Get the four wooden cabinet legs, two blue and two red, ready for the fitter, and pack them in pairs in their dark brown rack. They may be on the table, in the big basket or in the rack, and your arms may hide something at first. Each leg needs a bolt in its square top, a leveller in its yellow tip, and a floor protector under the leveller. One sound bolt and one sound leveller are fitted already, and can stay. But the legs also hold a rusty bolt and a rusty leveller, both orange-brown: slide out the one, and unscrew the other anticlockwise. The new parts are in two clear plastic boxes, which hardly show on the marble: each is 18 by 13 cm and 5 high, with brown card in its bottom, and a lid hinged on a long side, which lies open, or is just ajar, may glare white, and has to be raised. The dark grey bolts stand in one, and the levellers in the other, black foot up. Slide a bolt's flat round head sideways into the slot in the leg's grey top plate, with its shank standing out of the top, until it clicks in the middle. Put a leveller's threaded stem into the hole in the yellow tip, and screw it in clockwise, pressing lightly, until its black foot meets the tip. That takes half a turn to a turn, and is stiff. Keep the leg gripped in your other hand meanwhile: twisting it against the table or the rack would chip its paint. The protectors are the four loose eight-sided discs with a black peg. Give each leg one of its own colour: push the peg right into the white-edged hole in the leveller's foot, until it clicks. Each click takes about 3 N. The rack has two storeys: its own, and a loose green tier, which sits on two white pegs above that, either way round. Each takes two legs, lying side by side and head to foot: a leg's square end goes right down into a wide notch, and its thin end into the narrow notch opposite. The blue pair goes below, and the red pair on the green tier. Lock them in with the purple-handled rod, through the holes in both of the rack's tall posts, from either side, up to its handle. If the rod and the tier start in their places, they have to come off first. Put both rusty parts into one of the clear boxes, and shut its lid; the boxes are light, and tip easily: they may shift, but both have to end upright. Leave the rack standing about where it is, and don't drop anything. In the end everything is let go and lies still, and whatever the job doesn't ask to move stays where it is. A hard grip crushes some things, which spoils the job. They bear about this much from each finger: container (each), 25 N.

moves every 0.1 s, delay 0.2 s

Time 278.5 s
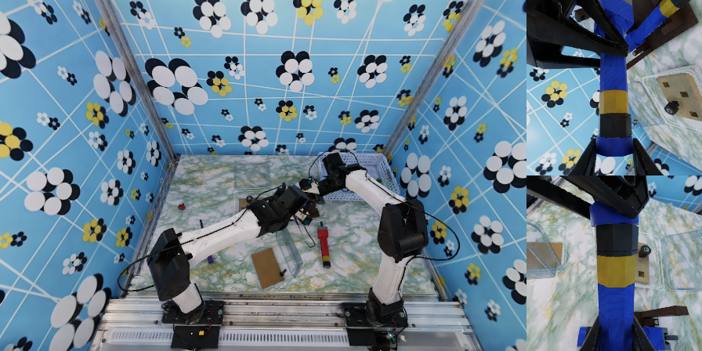C550 R532684372418557494480480596026 L517669366509557582451574454029

R497497498 L508506501
R497497498 L508506501
R497497498 L507506502
R497497498 L507505502
R497497498 L507505501
R497497497 L507505501
R497497497 L506505501
R497498497 L505504501
R497498497 L504503500499501500490
R497498497 L503502500
R497498497 L501501500
R497498497 L501501500499501500517
R497498497 L501501500499501500517
R497498497 L501501500499501500515
R504504503500502497490
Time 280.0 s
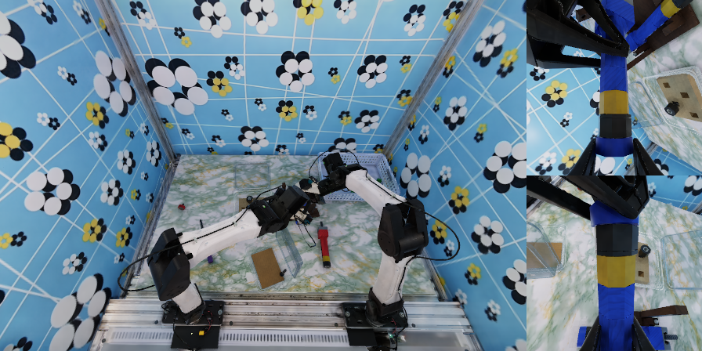C550 R530683371416553492478480596026 L518670366510558581451574454045

R511507508501504494490 L497497500
R510507508502504494490 L497497500
R510507508502504494490 L495493496
R509506507502503495490 L492489492
